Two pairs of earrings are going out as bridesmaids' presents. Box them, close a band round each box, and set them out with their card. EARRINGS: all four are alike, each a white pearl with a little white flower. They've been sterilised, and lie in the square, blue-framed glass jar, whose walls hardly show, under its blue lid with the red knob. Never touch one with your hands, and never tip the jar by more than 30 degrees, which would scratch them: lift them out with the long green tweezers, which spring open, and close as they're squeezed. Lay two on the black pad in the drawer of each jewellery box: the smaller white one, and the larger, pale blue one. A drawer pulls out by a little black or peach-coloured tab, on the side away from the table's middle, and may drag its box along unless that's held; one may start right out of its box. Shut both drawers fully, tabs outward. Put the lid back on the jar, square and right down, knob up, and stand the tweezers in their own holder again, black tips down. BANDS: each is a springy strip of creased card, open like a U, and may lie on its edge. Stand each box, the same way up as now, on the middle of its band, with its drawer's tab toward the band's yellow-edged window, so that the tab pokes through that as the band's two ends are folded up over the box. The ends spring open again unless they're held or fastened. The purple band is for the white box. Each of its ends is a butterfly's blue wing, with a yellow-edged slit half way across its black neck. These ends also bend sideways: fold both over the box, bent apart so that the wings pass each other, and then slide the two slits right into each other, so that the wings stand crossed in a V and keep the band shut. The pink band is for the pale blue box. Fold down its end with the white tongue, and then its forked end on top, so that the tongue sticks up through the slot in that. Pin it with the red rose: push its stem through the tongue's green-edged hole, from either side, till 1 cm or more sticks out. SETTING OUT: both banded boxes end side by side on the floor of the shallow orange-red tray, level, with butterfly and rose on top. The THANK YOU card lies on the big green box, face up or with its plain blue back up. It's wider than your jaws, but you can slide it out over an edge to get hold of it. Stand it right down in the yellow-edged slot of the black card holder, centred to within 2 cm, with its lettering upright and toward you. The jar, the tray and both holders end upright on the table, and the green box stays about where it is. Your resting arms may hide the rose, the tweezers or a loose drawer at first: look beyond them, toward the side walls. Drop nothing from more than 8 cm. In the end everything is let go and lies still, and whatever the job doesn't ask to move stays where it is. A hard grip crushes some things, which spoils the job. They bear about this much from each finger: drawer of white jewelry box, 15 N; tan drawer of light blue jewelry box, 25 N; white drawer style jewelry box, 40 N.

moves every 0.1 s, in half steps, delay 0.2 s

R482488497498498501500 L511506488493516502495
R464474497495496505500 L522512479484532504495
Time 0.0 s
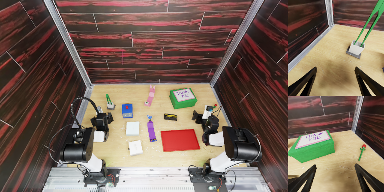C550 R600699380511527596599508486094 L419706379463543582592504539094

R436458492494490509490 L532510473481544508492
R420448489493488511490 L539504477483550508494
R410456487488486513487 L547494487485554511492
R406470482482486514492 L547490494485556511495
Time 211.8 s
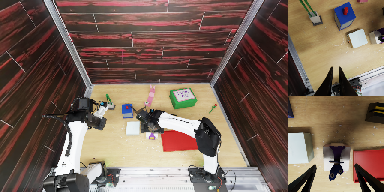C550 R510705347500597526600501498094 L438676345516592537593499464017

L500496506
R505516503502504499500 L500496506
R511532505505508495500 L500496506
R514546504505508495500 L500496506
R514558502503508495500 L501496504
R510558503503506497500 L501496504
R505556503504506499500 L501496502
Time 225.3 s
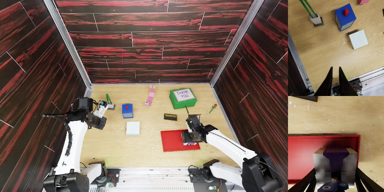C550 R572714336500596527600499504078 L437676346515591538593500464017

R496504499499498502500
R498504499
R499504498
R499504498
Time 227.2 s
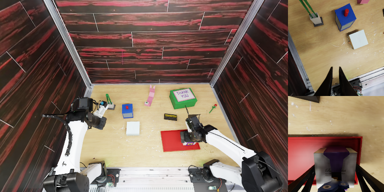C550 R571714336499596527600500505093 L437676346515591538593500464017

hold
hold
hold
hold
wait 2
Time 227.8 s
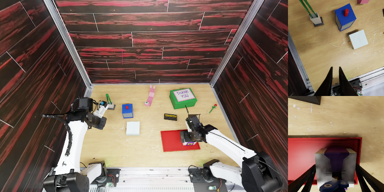C550 R571714337498596528600500505093 L437676346515591538593500464017

hold
hold
hold
hold
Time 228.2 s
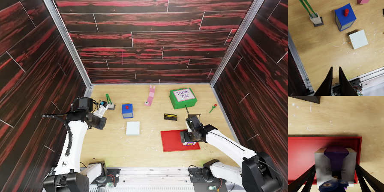C550 R571714336499596527600500505093 L437676346515591538593500464017

R500486500
R500472500
R500456500
R501448496
R496430501496496499500
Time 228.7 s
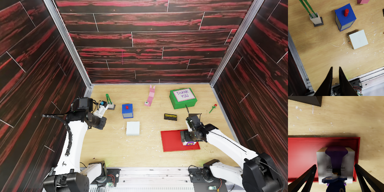C550 R571710337498596529600501505093 L437676346515591538593500464017

R490416506494490498500
R459434539501474504495
R431466565506458508495
R419502574504450509494
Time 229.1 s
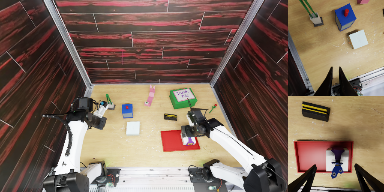C550 R567694343494594534599503511090 L437676346515591538593500464017

R410510584509446513494
R407500596514444516494
R403496601520444518494
R407496604520444518494
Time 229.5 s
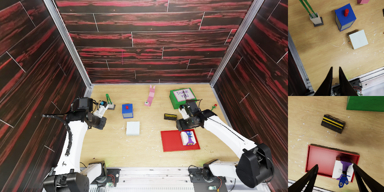C550 R556695355481593531594507534082 L437676346515591538593500464017

R411498603520446518494
R412498601518444517494
R410498598518444517494
R409504588514442518494
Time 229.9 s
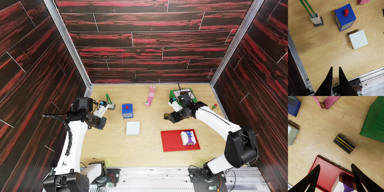C550 R543694371467589531581510558073 L437676346515591538593500464017

R414512577508442517494
R414514575508442517494
R415516573508442517494
R415516571508442517494
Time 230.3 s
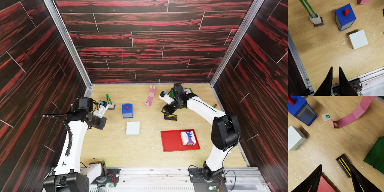C550 R532694385454585527564511576065 L437676346515591538593500464017

R416518569506442516494
R418536547503450513494
R418556522497456510494
R436588498493474504494
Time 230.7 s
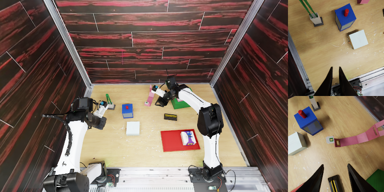C550 R518694401441578520540507591055 L437676346515591538593500464017

R446604494491488502494
R465584491494494500494
R480560497495498503494
R496522501497498505494
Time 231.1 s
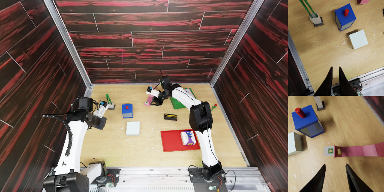C550 R511702402440578515533507594047 L437676346515591538593500464017

R501496502498498508494
R502498499496496507494
R499498496497496505494
R499500498497498505494
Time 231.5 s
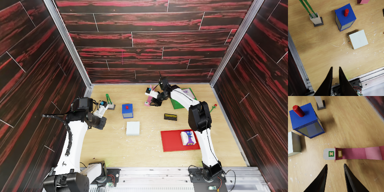C550 R510702402439578515532507594039 L437676346515591538593500464017

R500502500497498503494
R500502500497498503494
R500502500497498503494
R501506498497498505494
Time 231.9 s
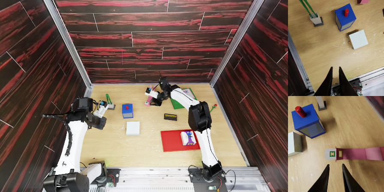C550 R510702402438577515531507595030 L437676346515591538593500464017

R501508498
R501508498
R501510498
R501510498
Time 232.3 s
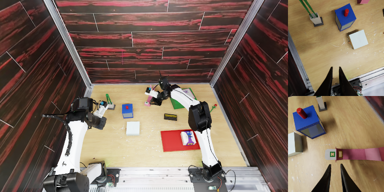C550 R510701402438577514531507595024 L437676346515591538593500464017

R502510499
R502510499
R498522501501504519500
R495536505507508535500
R484560498502506532500
R465556505503504528500
R452520527511502520500
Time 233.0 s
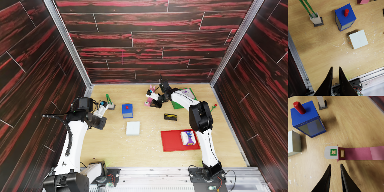C550 R511711399433573515533512594024 L437676346515591538593500464017

R455520532511502513500
R467530516502502507500
R477532508
R494514500497500503500
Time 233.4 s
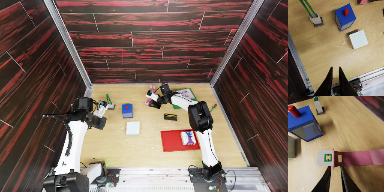C550 R507710403429568520534508594024 L437676346515591538593500464017

R502500499499498504500
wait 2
R497502495
R497502495
R497502495
R499502496
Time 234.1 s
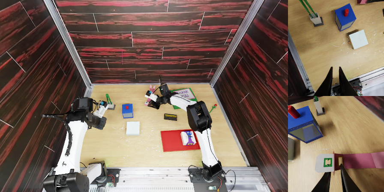C550 R506710403429567520534508594024 L437676346515591538593500464017

R499502496
R499502496
R499504496
R499502496
R499504498
hold
R501504498
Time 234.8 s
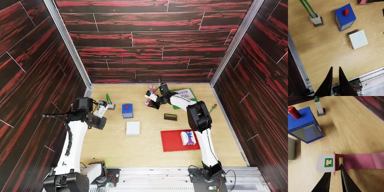C550 R506710403428567519533508594024 L437676346515591538593500464017

R501504498498498501495
R501504498498498501495
R501504498498498499495
R500502500500500500495
R499502502499500502495
R499502502499500502495
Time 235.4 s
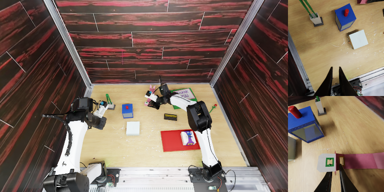C550 R506710402428567519532509594017 L437676346515591538593500464017

R499502502499500502495
R499502502499500502495
R499502502499500502495
R499502502499500502495
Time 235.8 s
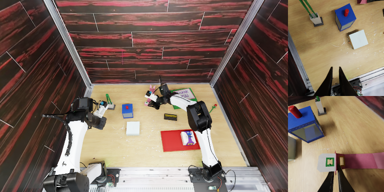C550 R506710402428567519532509594008 L437676346515591538593500464017

hold
hold
hold
hold
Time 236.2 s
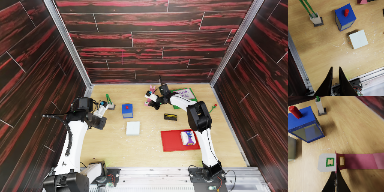C550 R506710402428567518532509594002 L437676346515591538593500464017

hold
R499502504
R499504502
R501504502
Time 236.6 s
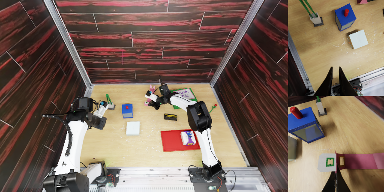C550 R506710403427566518532509594002 L437676346515591538593500464017

R501504502
R499504502
R499504502
R499504502
R499504502
R499504502
R499504502
R499504502
R499504502
R499474502
R499444502502500501500
R492432492502512501500
R487434478500524500500
R486444465500540500500
R481444462504548501500
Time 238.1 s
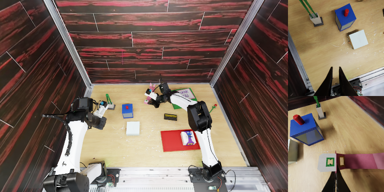C550 R506706402429567522539511592002 L437676346515591538593500464017

R476448465507554504500
R479454476509560504500
R488460484511564505500
R493460488511566505500
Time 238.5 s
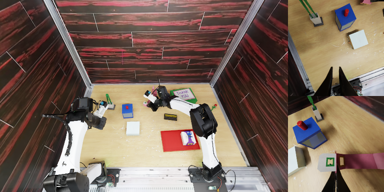C550 R502704394436568535558512581002 L437676346515591538593500464017

R495458486511566505500
R495454486513568507500
R504462478510568503500
R510472471506568500500
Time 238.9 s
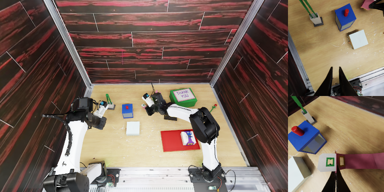C550 R499704390447569549575512565002 L437676346515591538593500464017

R510480476507570498500
R509488480505570497500
R512488476507570498500
R512484478507570496500
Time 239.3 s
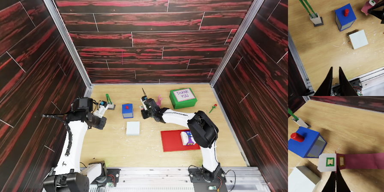C550 R496704383465569563592512538002 L437676346515591538593500464017

R512490476507570496500
R518498472506570493500
R523504467504570491500
R528504464505570489500
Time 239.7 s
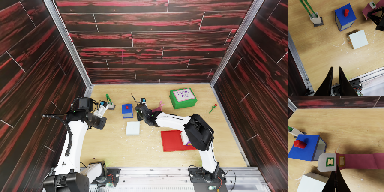C550 R492702379482568571598514511002 L437676346515591538593500464017

R529502462505568487500
R533502459506568485500
R536512458506566483500
R541522455505562483500
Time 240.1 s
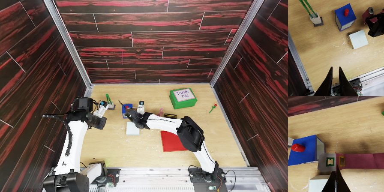C550 R488703375500569572598515485002 L437676346515591538593500464017

R548544465507544481500
R552556474507530481500
R549546486509516482500
R537536491509510482500
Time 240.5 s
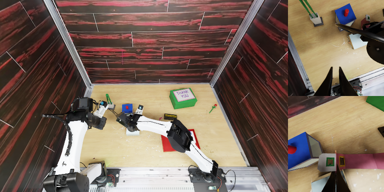C550 R489710371517570570591515462002 L437676346515591538593500464017

R534528496505504481500
R535524499501502480500
R536504497501500480500
R531486492501500482500
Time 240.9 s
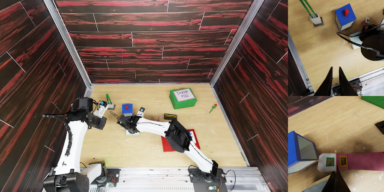C550 R490711371518569570590517461002 L437676346515591538593500464017

R531486492501500482500
R531486492501500482500
R529486493501500482500
R529486493501500482500
R529486493503500482500
R527488493502500484500
